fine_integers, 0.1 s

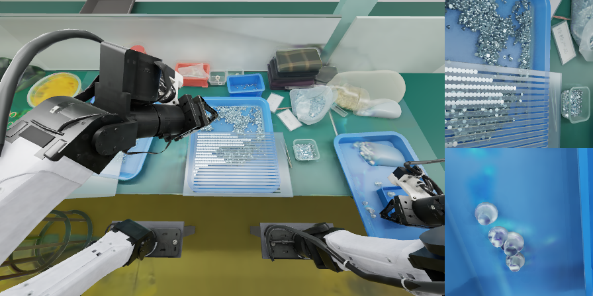R 76 -464 60, -5 2 -100, -12 -99 -1, 27. L 278 52 225, 48 -55 -68, 3 -77 64, 62. Camera 52 2 559, 41 1 -91, 1 -100 0
7572,-46436,5998,-31197,1936,819,2669,27772,5154,22547,23892,2643,6004,6159

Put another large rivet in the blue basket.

8028,-46218,6708,-31290,1120,162,2770,27776,5162,22533,23892,2640,6012,6194
